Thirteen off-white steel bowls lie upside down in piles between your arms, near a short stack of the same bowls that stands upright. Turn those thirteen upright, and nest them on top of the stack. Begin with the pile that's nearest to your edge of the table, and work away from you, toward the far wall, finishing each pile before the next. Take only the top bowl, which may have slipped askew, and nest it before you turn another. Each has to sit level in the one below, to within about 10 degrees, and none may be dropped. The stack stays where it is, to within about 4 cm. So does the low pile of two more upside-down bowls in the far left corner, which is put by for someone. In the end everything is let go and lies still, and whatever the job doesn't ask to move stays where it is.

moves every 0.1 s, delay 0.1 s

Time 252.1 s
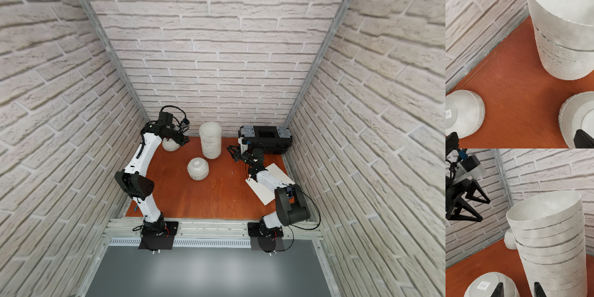C551 R505657379418498557553533578023 L437657396529580553566523428093

R455562510470496515500 L493572433484548495500
R455558508474497513500 L499566435487544489500
R462546509481499510500 L511559444489534487500
R467534511488500508500 L518551455491525486500
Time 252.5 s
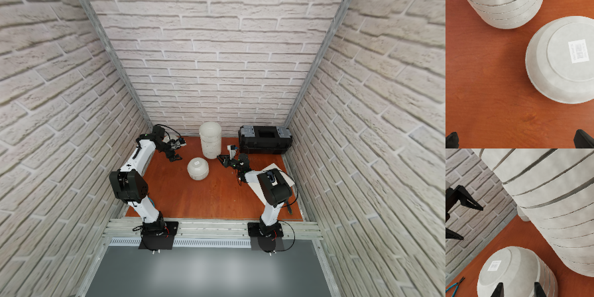C551 R489683378414509550544562565023 L430679379547584527535510407093

R476517514495501506500 L522538467492516489500
R480508514500501505500 L522527475492510492500
R489500512502502504500 L518514483493506494500
R494497510502502503500 L516508485493505495500
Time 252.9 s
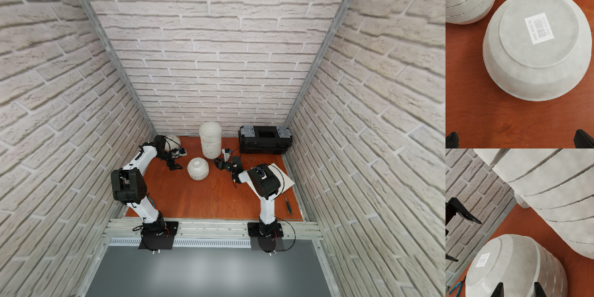C551 R483689380413511549542567561023 L434688373554582520527506404093

R498495509502502503500 L512506485492504495500
R498495509502502502500 L510506484492503496500
R498495508502501502500 L510507483491503496500
R498495508502501502500 L510507483491503496500
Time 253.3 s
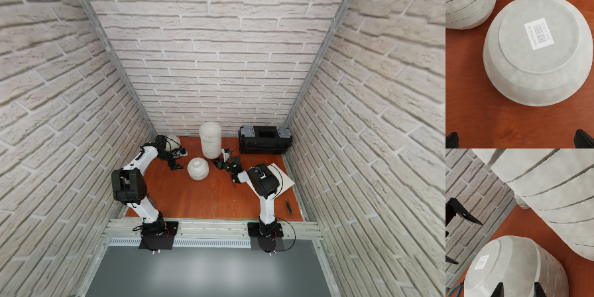C551 R482689380413510549542567561023 L434688373555581521526507404093

R498498506 L509507483491503496500
R500501504 L506507486492502497500
R500502502 L503507489493501499500
L501506493495501500500
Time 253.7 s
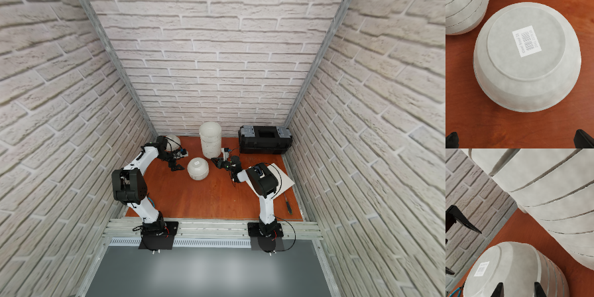C551 R482689382414508550542567561023 L436688371557580516524502403093

L500506496496501500500
L500505499
L499504501
L499501502
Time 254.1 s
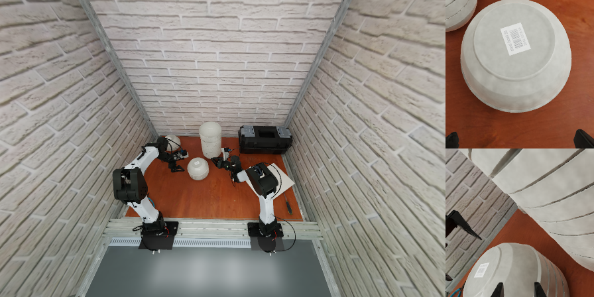C551 R482688382414508550542567562023 L437690369558581512523498403093

L499498503
L499498503
L499498503
L499498503
L499498503
L499498503
L499498502
hold
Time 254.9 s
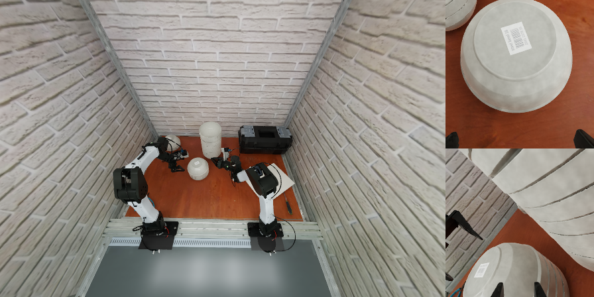C551 R482688382414508550542567562023 L437689369558581513523499403093

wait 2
R503511496503501502500 L502515508503499500500
R505521491505502503500 L503530515506498500500
R498539492503502502500 L507543512504497500500
R491550493499502500500 L511549506
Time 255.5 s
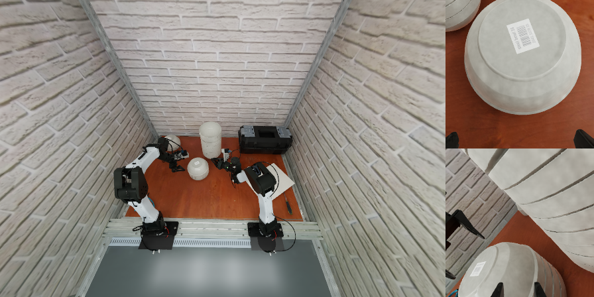C551 R482694381414506551542566563023 L437695371558580515524501403093

R485539497499500499500 L513539501499498500500
R483523501499500500500 L512529498498499501500
R488501504 L507517500
R494493504503500502500 L503512499
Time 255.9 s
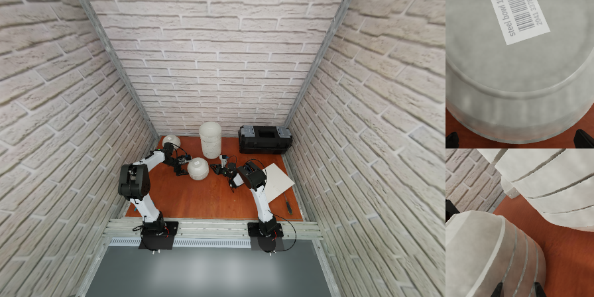C551 R478707381414509551543567560023 L441705371558580513523499403093

R498496500 L500509498
R499499498 L499509497
R499500498 L499509497
R500500498 L499509497
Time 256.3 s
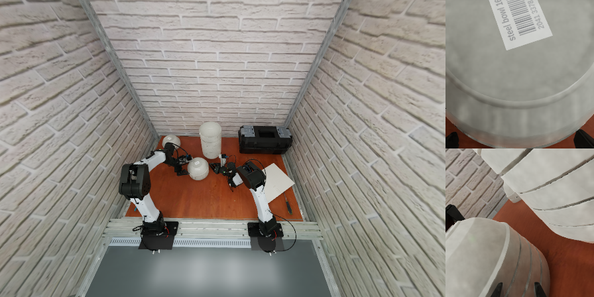C551 R477706382414508551543567561023 L441705371558580513523499403093

R499500498 L499507497
R499501498 L499504498
R500501498 L499502499
R500501498
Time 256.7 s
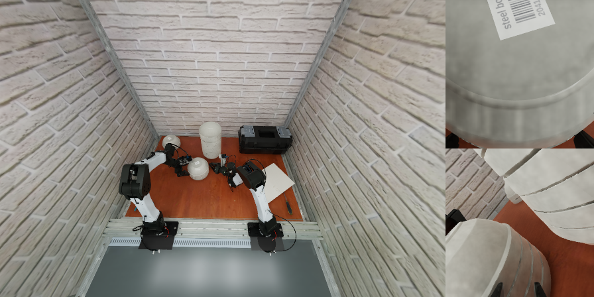C551 R477705382414507551542566562023 L441707370557581513525499403093

R500502498
R500502498
R500502498
R500502498
R500502499
R501502499
R501502499
R501502499
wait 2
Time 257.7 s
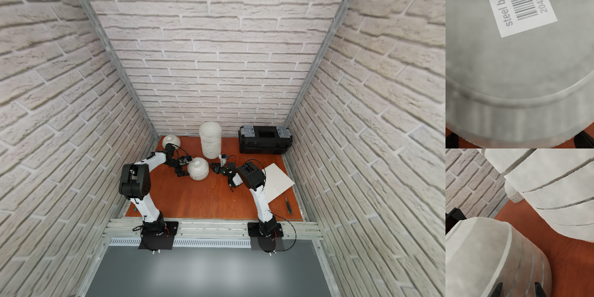C551 R477706381414508551542567561023 L441707370557581513524499403093

hold
R496500497 L506500499501502500500
R493500494500498500500 L512499499502504499500
R486499487500494500500 L515497501503505498500
R483497482501491501500 L516494504505504496500
R478496476501488501500 L523488504505506491500
R472495469501485501500 L531482503506507487500
